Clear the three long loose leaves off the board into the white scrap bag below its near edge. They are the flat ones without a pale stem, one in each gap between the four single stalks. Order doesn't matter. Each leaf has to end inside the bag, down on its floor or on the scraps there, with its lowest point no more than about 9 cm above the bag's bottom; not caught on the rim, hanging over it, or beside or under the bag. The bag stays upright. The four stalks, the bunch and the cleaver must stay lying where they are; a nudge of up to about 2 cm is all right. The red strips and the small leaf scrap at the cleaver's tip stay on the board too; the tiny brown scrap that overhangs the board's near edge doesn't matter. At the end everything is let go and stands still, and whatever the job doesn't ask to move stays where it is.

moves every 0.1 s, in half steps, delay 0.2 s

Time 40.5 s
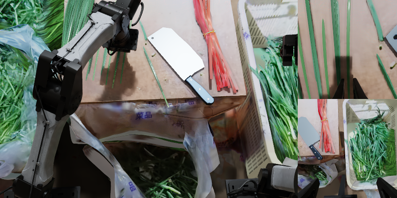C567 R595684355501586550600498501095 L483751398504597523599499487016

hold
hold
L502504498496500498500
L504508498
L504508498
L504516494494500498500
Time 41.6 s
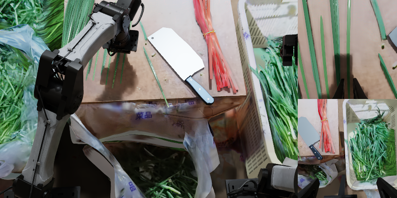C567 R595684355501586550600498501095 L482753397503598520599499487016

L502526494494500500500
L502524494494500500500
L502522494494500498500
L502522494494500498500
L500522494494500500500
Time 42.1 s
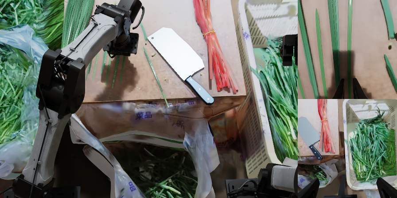C567 R595684355501586550600498501095 L482756396502598518599500487016

L500522494
L500524494494500500500
L500524494494500500500
L500500500500500500500
hold
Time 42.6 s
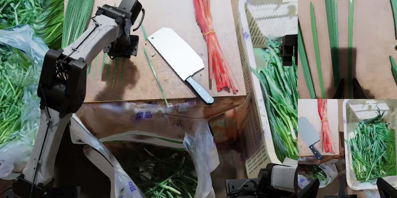C567 R595684355501586550600498501095 L482758396502599516599501487016

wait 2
L500506498
L498510498498500500500
L498510498498500500484
L498510498498500500484
L498510498498500500495
L498510498
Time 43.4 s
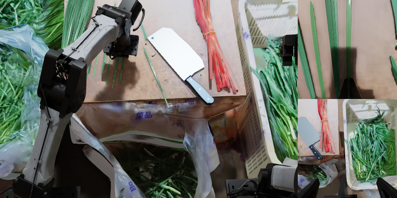C567 R595684355501587550600498501095 L482758396501599516599501487005

L498510498
L500494498
L500480500
L502462502
L504446506
L502448502
L498460496
L494482490
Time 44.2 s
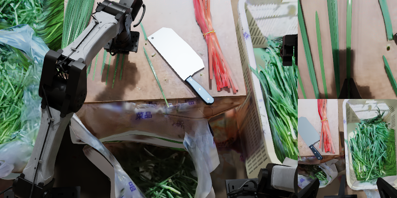C567 R595684355501587550600498501095 L483752398502598518599500487005

L494490490
L496494494
L498492496
L500492498
L502490500
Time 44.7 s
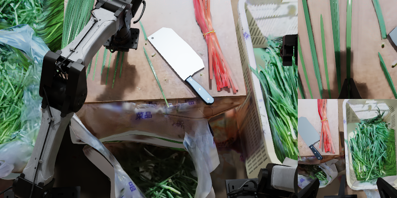C567 R595684355501587550600498501095 L483751397501599516599501487005

L502490500
L502492500
hold
hold
hold
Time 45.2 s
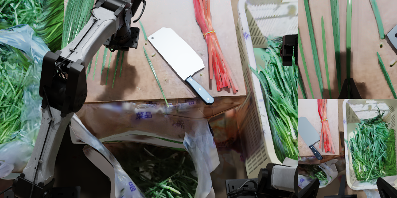C567 R595684355501587550600498501095 L483750397502599516599501487005

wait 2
L507492480500498500495
L514484461500494500495
L530468413500486500496
L549436388506480498495
L564416371514470495496
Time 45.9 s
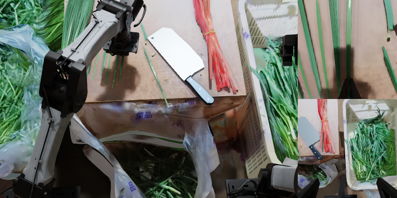C567 R595684355501587550600498501095 L483754389498600509599503489005

L568420369518462493495
L560448365516452495496
L552472362512446497495
L550484360510442498495
L551484358508440498495
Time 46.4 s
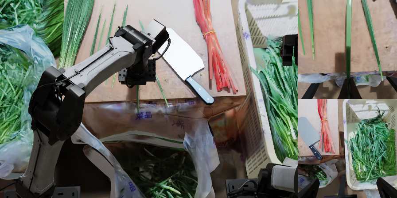C567 R595684355501587550600498501095 L496744358497599510600503505005

L551480358510438496496
L547478356510438496495
L541492354508438496495
L539504354506440498495
L528544369504444500495
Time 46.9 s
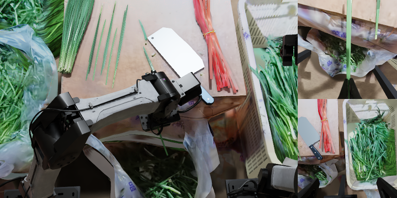C567 R595684355501587550600498501095 L510744326494599510595502532005

L525576385504446500495
L516622421504456500495
L512656447504466500495
L507670478504476498495
L510666496504484494495
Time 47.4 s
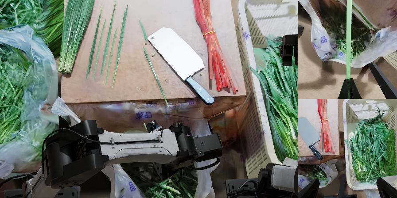C567 R595684355501587550600498501095 L515760301490599509585504553005

L516654505504490490495
L518648507504494490495
L514646505504498490495
L510646504502498492495
L506646504502498494495
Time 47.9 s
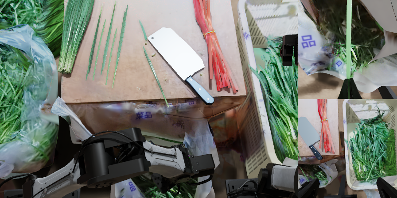C567 R595684355501587550600498501095 L515793301488599509581504558005

L508646504502498494495
L516634505504500492495
L518622505504500490495
L514592505502500492495
L510570506502498494495
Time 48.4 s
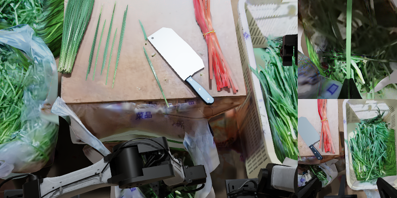C567 R595684355501587550600498501095 L514822300489599509581504558005

L506538504
L504516502
L496506500
L492504500
L490504500
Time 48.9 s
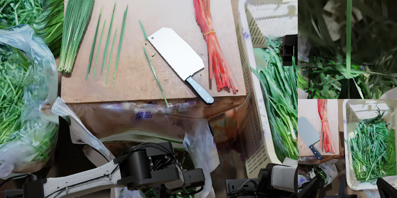C567 R595684355501587550600498501095 L517831301492599510581501559005

L490504500
L490504500502500504514
L490504500502500504511
L490504500502500504509
L490502502
L492500502
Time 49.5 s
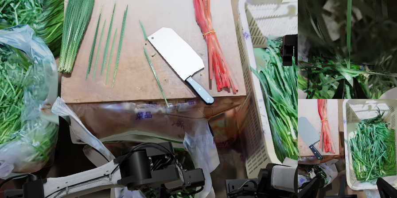C567 R595684355501587550600498501095 L516831301492599510581501559016

L494500502
L494500502
L494500502
L496500500
hold
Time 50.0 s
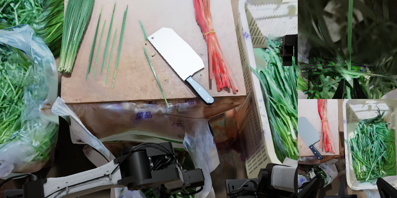C567 R595684355501587550600498501095 L516831301491599511581501559016

hold
hold
L500476500
L500452500
L502404500
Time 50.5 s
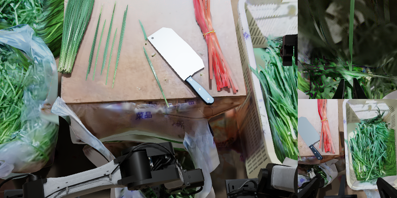C567 R595684355501587550600498501095 L515831301490599511581502559016

L518354503
L538318508501500488500
L542310508501500488500
L524318503500500492500
L502330498
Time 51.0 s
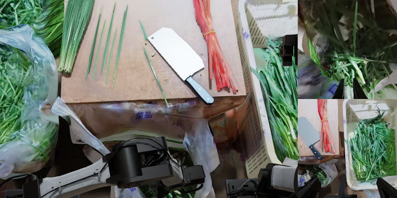C567 R595684355501587550600498501095 L515809301491599511581501559016

L488332497
L488328497
L488318501498502504500
L490310508
L481310531500512500500
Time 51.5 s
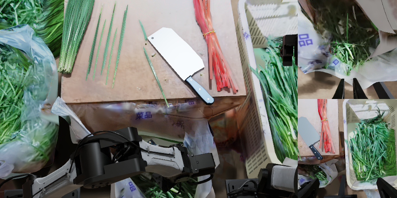C567 R595684355501587550600498501095 L516778301491599511581501559016

L466314552500520502500
L440344593502528504500
L428372623504536504500
L417414642506544504500
L419440650506552502500
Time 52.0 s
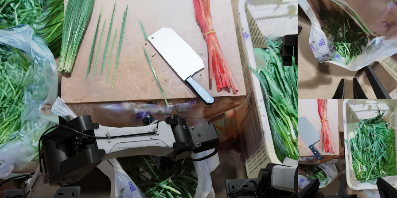C567 R595684355501587550600498501095 L512748314492599512584500554016

L427458655508558498500
L435466657508562496500
L443466662512564493500
L450466668515566489500
L454474674515566489500
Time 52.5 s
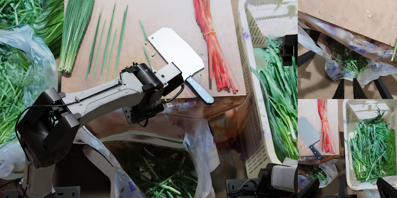C567 R595684355501587550600498501095 L492744344490599512594505533016

L454486674512564493500
L456504672512560493500
L456514668512558493500
L463528646512550491500
L472536635512544491500
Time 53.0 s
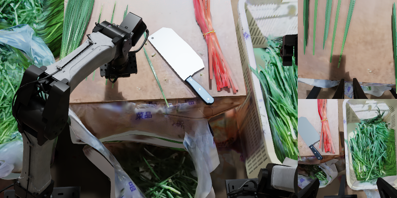C567 R595684355501587550600498501095 L477745376495599516600504506016

L487530602512534491500
L500520582512526491500
L512500555513518489500
L518484543515512489500
L521478533515510489500
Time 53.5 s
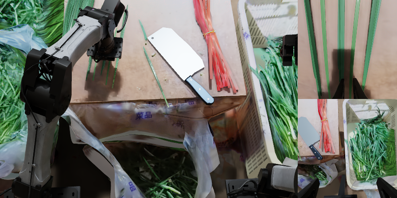C567 R595684355501587550600498501095 L469755392498599515599504490016

L519476533515506489500
L519476531515506489500
L519476531515504489500
L515478529512504491500
L509480522510502492500
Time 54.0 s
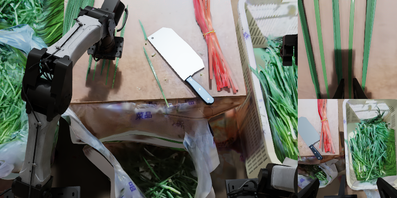C567 R595684355501587550600498501095 L471755393500599517599502487016

L505482514506500496500
L500490506
L498490502
L498494498
L496496496
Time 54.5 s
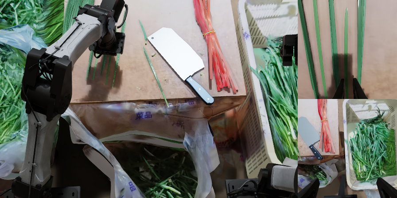C567 R595684355501587550600498501095 L472753397503598521599500486016

L498496496
L498498496
L498498496
L498498496
L498496498
L500496498
hold
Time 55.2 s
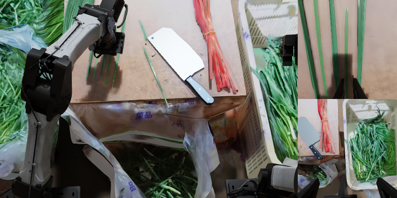C567 R595684355501587550600498501095 L472753396503598521599500486016

hold
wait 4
L498502502
L494508500500500504500
L496510500
L496516498
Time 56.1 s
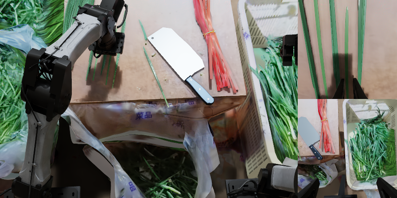C567 R595684355501587550600498501095 L472753396503598521599500486016

L494522498498500504500
L494526496
L494530496496500504500
L494536494494500506500
L494540494492500506500
L492544492492500506500
L492550492490500506500
L492554490490500506500
L493558488488500507500
L491564488488500507500
L491568486486500507500
L491568486486500507500
L491568486486500507500
L491566486488500507500
L491566486488500507500
L491566486486500507500
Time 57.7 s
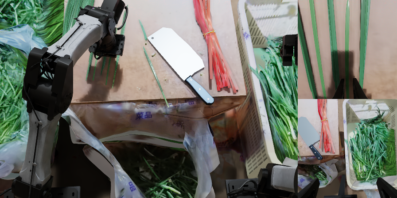C567 R595684355501587550600498501095 L472756395502598518599501486015

L491568484486500507500
L491572484486500507500
L491568484486500507500
L489570481486500507500
L500500500500500500500
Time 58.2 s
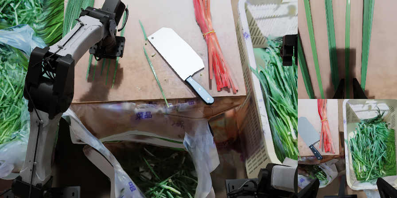C567 R595684355501587550600498501095 L471758395501599517599501486015

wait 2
L500504500
L498508498
L498512496498500502500
L498512496498500502484
L498512496498500502484
L498512496498500502495
L498512496498500502495
L498512496498500502495
L498496498
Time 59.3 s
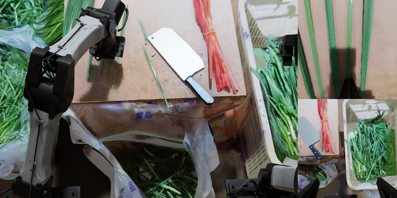C567 R595684355501587550600498501095 L471758395501599517599501486005

L500482500
L500464502
L502450506
L502458504
L498470498
L496488492494500502495
L496498490494500502495
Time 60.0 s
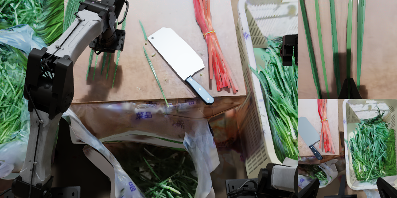C567 R595684355501587550600498501095 L472750397502598519599501486005

L496504492
L498504496
hold
hold
hold
